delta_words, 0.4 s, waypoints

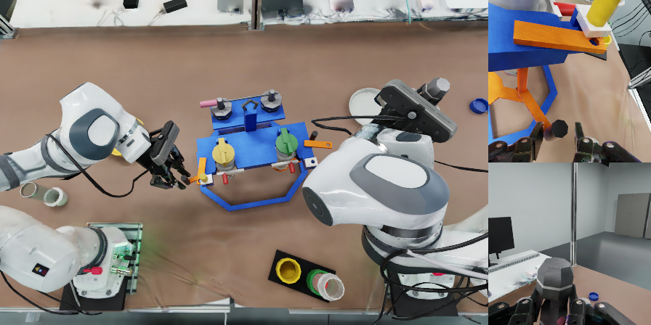R 356 451 293, 74 16 66, 66 1 -75, 30. L -198 730 199, 52 78 -35, -18 -30 -94, 36. Camera 934, -2 94 33, 100 2 0

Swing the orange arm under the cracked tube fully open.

R right 32 down 3 away 51 tipnear 1 cw 5 open 1 L right 4 up 1 near 12 tipnear 1 cw 1 open 1
